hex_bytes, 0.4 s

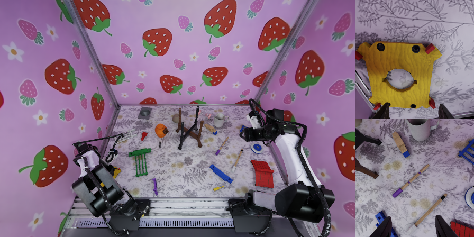R 362 658 431, -25 83 50, 97 19 18, 50. L -399 816 279, -4 100 2, 94 4 -35, 55. Camera 882, -1 77 64, 100 1 0

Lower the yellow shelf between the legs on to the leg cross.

7BA8687FD71D7957017738007FC7FE7FF8097FD68F
